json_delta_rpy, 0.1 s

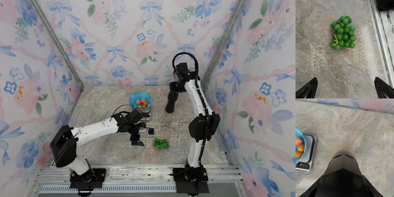R 465 -241 248, 46 6 -88, 14 -99 1, 59. L 185 -28 116, -8 -52 -85, -99 15 -1, 92. Camera -122 -48 885, 63 -1 -78, -1 -100 0

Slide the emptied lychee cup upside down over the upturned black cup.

{"right": {"position": {"x": 2.5, "y": 0.9, "z": -8.3}, "rotation": {"roll": -0.1, "pitch": 0.7, "yaw": 0.0}, "grip": 0.20}}
